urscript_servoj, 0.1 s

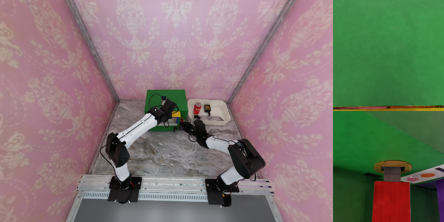R joints 28 91 40 27 -9 55, 380 -73 129, 71 56 -43, 3 -63 -77, 24. L joints -41 103 98 -47 -31 -32, 409 71 244, 73 3 -69, 4 -100 0, 50. Camera -100 40 889, 63 2 -78, 2 -100 0
servoj([0.4918, 1.5950, 0.6976, 0.4693, -0.1602, 0.9548]) # right
rq_move(190) # right
servoj([-0.7076, 1.7967, 1.7103, -0.8186, -0.5353, -0.5597]) # left
rq_move(118) # left

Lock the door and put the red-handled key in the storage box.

servoj([0.5456, 1.5825, 0.8343, 0.1705, 0.0034, 0.7795]) # right
rq_move(234) # right
servoj([-0.7126, 1.8254, 1.7274, -0.8159, -0.5623, -0.5795]) # left
rq_move(151) # left
